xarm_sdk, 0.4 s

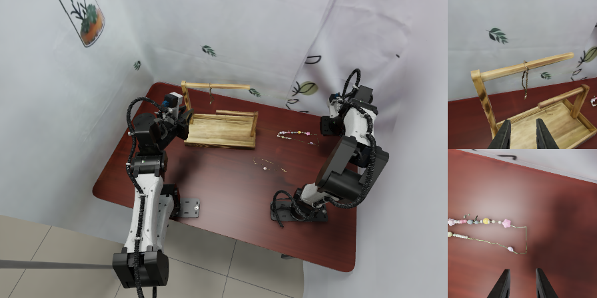R 287 -339 104, 36 1 -93, 0 -100 -1, 26. L 260 165 247, 88 -44 -18, -45 -89 0, 25. Camera -198 25 862, 46 2 -89, 3 -100 -1
right.set_servo_cartesian([287.0, -339.3, 104.4, -179.4, -21.2, 0.0])
right.set_gripper_position(231)
left.set_servo_cartesian([259.5, 165.2, 246.7, 178.8, -79.8, -25.7])
left.set_gripper_position(226)

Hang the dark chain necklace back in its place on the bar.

finish()
